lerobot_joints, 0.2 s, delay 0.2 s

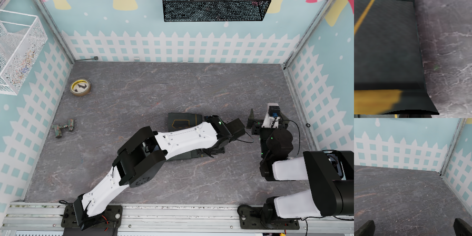R joints 1 89 11 72 10 -8, 363 -324 127, 98 -14 -12, -12 -98 16, 94. L joints -63 136 112 -60 -11 -65, 251 -106 17, 21 0 -98, 6 -100 1, 13. Camera -43 23 781, 50 -1 -87, 1 -100 1
{"right_j1.pos": 1.4, "right_j2.pos": 89.1, "right_j3.pos": 10.7, "right_j4.pos": 71.8, "right_j5.pos": 9.7, "right_j6.pos": -8.0, "right_grip.pos": 100, "left_j1.pos": -62.7, "left_j2.pos": 135.9, "left_j3.pos": 111.8, "left_j4.pos": -60.1, "left_j5.pos": -10.9, "left_j6.pos": -65.4, "left_grip.pos": 14}

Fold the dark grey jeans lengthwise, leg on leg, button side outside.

{"right_j1.pos": 1.4, "right_j2.pos": 89.1, "right_j3.pos": 10.7, "right_j4.pos": 71.8, "right_j5.pos": 9.7, "right_j6.pos": -8.0, "right_grip.pos": 100, "left_j1.pos": -62.8, "left_j2.pos": 136.0, "left_j3.pos": 111.0, "left_j4.pos": -60.2, "left_j5.pos": -11.0, "left_j6.pos": -65.3, "left_grip.pos": 0}
